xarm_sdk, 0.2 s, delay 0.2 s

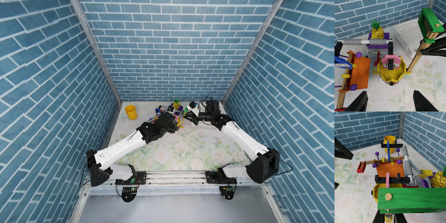R 320 -60 284, 37 83 -41, 91 -41 -2, 15. L 270 44 292, 75 -35 -56, -43 -90 0, 65. Camera -138 74 864, 65 -1 -76, -1 -100 1
right.set_servo_cartesian([320.4, -60.1, 284.5, -177.0, -65.7, 62.8])
right.set_gripper_position(134)
left.set_servo_cartesian([269.5, 43.9, 291.7, 179.9, -55.6, -25.2])
left.set_gripper_position(596)

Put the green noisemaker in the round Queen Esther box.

right.set_servo_cartesian([320.5, -57.9, 280.8, -177.8, -66.1, 63.6])
right.set_gripper_position(0)
left.set_servo_cartesian([269.6, 44.0, 291.6, 180.1, -55.6, -25.2])
left.set_gripper_position(595)
